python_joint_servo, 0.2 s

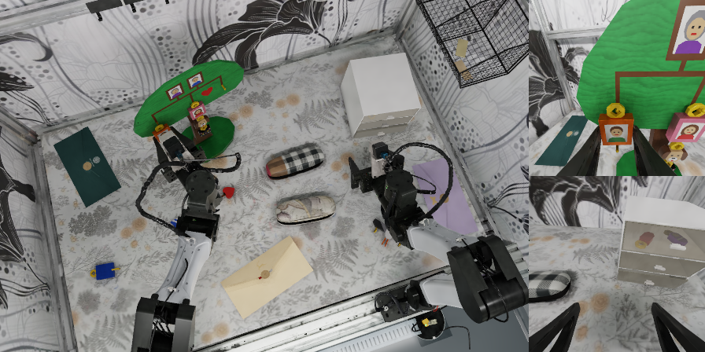R joints 3 85 20 40 5 -1, 372 -303 80, 90 -6 -43, -4 -100 6, 92. L joints -27 108 66 39 -43 -2, 514 175 251, 96 29 0, 29 -96 -1, 38. Camera 116 69 1112, 27 -9 -96, -31 -95 0
right.servo_j([0.048, 1.491, 0.355, 0.692, 0.096, -0.022])
right.gripper.move(0.092)
left.servo_j([-0.475, 1.877, 1.153, 0.682, -0.755, -0.035])
left.gripper.move(0.038)

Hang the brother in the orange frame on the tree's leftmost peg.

left.servo_j([-0.468, 1.876, 1.153, 0.680, -0.729, -0.024])
left.gripper.move(0.000)
